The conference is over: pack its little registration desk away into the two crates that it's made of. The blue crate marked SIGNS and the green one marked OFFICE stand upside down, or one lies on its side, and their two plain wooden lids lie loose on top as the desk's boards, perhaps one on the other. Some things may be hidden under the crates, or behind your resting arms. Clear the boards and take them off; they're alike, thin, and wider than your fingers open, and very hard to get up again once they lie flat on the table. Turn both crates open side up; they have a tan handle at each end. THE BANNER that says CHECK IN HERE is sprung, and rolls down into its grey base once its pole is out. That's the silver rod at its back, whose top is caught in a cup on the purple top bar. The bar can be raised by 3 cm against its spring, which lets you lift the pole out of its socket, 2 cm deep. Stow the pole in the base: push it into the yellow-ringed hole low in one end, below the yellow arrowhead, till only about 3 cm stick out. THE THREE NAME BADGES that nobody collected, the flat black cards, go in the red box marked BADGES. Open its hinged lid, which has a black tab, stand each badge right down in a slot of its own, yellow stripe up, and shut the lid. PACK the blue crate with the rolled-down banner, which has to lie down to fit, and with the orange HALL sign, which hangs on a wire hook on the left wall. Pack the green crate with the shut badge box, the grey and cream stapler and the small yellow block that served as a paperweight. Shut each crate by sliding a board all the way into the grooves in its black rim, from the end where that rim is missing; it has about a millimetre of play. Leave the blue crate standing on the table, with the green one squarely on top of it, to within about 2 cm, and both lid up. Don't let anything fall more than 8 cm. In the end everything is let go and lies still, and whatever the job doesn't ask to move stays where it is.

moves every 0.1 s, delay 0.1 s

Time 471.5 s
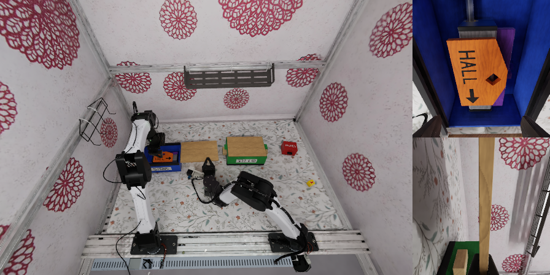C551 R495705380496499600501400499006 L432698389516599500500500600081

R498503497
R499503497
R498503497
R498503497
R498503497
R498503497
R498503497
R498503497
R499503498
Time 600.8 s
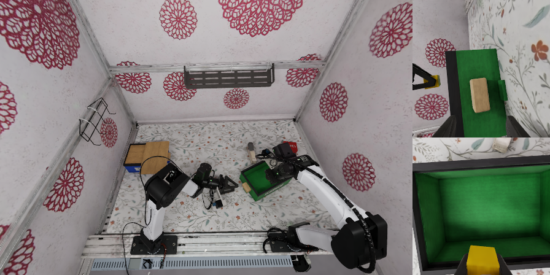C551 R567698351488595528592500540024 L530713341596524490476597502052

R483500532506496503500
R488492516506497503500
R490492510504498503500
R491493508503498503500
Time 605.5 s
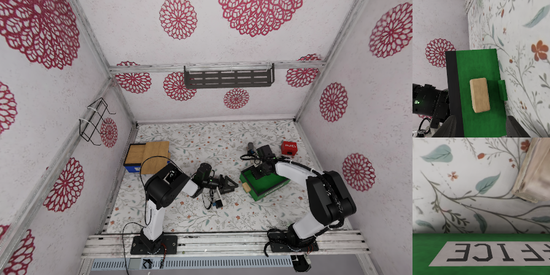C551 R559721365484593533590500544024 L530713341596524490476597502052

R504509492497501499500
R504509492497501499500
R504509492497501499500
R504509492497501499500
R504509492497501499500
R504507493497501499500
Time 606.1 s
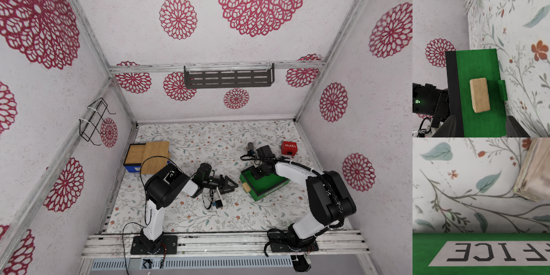C551 R559722364484594532590500544024 L530713341596524490476597502052

R503505496
R502503498
R502502499
R502502499
R502502499
R502501499
R502501499
R502501499
R502501499
R502501499
R502501499
R502501499
R502501499
R501501499
R501501499500501500515 L492496502496494498500
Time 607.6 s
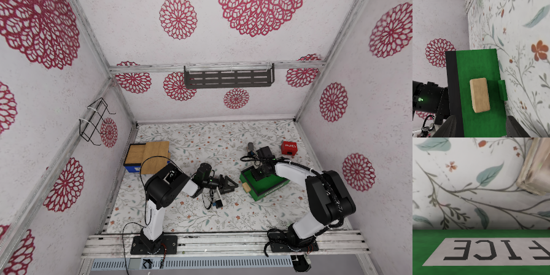C551 R559723363484594530590501544026 L530713341597524490476597502052

R501501499500501500515 L484492504491489497500
R501488499500500500510 L471486507484480495500
R501474500 L462476512479473492500
R500462501 L458465516478468489500
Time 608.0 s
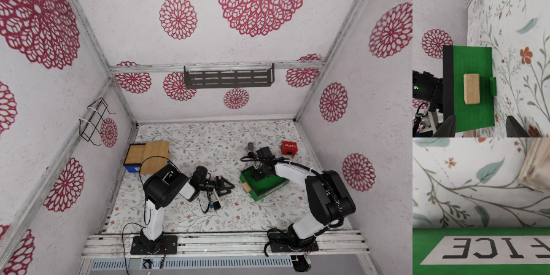C551 R560723361485595528590501543038 L523714340597524500476596484052

R498450504503500500500 L458460518478466487500
R499447503503500501500 L458461519477465487500
R501450499 L457463520475464487500
R502455500 L455466520474463488500
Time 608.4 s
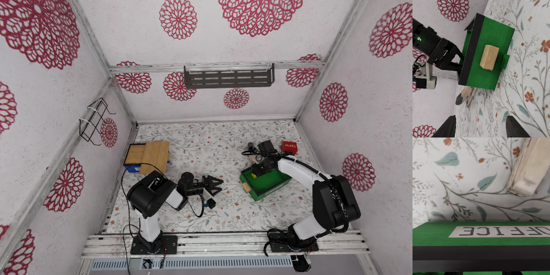C551 R559709364485594530590501543038 L509705343594519528494590458052

R501457503499501499500 L453471519472463489500
R500461521498506499500 L451480517469463490500
R499467537496510498500 L449489515467464491500
R501480552492515497500 L447497513464464492500
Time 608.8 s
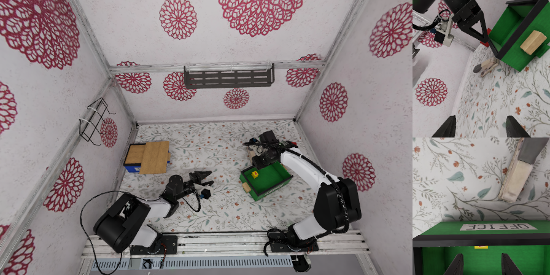C551 R557696371485594531591502540038 L497690347583515554523579443052

R505491555489518496500 L445503511462464493500
R513502552486522495520 L451508509464468495500
R519509548483525495520 L458508509469471496500
R519529529485520495513 L468510507475478497500
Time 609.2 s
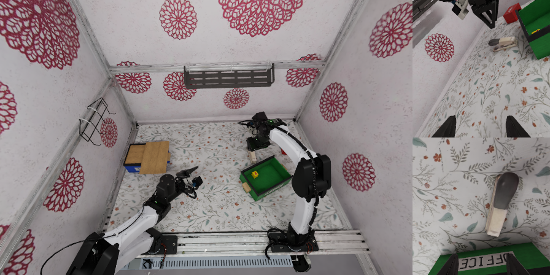C551 R557696393492597523597503522057 L483685350565526571548558434052

R517546511488515496500 L474511504480482498500
R512537491491508496500 L482507503488488499500
R507518495496504497500 L489500502494492499500
R503502503 L493495503499495499500
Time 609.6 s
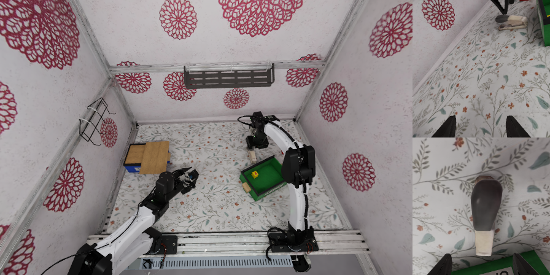C551 R561707395497599512600502510060 L478690351556539573556546432052

R503498505 L495491503501497499500
R503499504 L497488504503497499500
R503499503 L497487504503497498500
R502499503 L497487504503498498500
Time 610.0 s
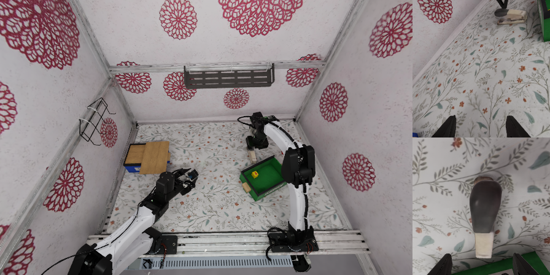C551 R561707395497599513600502509060 L477692350555541573557545431052

R502499502 L498486504504498498500
R503499502 L498486504504498498500
R503499502 L498486504504498499500
R503499502 L498486504504498498500
R503499502 L498486504504498498500
R503499502 L498486504504498498500
R502499502 L498486504504498498500
R501499502 L498486504504498499500
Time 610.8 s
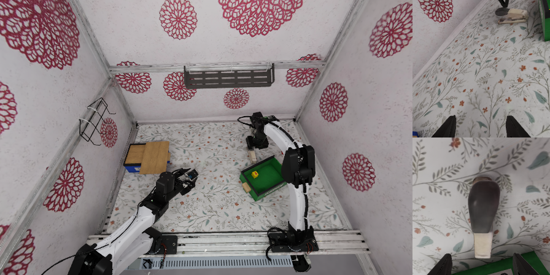C551 R562707396498599513600501509060 L477691350555541573557545431052

L499487504504498499500
L499491503
L499496502
L500497501
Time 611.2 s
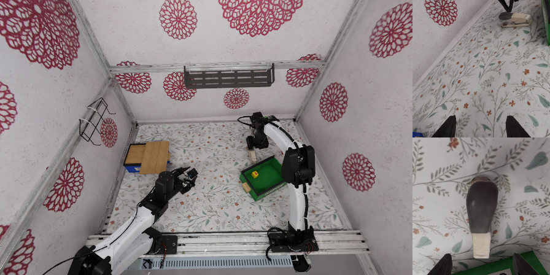C551 R562707396498599513600500509060 L477689351554539574558546433052

L500497501
L500497501
L500497501
L500497501
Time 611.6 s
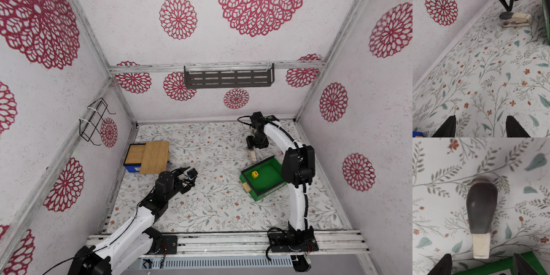C551 R562707396498599514600500509060 L477689351554539574558546433052

L500497501
L500497501
L500497501
L500497501
R499512502500501500500 L500497501
R498536506500503500500 L500497501
R498549507500503500500 L500497501
R499543502498503500500 L500497501
